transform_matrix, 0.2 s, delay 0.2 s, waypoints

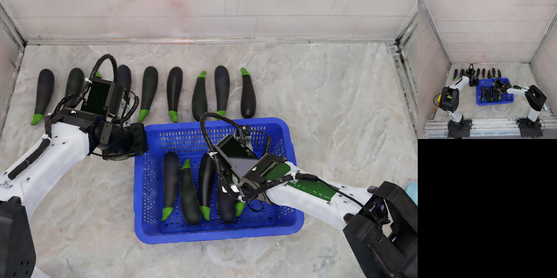R 310 -69 40, 42 3 -91, -5 100 2, 39. L 356 164 98, 23 -35 -91, -5 93 -37, 13. Camera 0 7 883, 43 0 -90, -1 -100 0
right matrix: -0.908 -0.047 0.417 0.310 -0.037 0.999 0.034 -0.069 -0.418 0.015 -0.908 0.040; gripper: 0.039
left matrix: -0.971 -0.054 0.231 0.356 -0.135 0.928 -0.349 0.164 -0.196 -0.370 -0.908 0.098; gripper: 0.013

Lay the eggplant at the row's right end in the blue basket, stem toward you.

right matrix: -0.913 -0.054 0.404 0.309 -0.047 0.999 0.026 -0.068 -0.405 0.005 -0.914 0.030; gripper: 0.034
left matrix: -0.973 -0.054 0.225 0.356 -0.133 0.927 -0.350 0.164 -0.190 -0.370 -0.909 0.098; gripper: 0.007
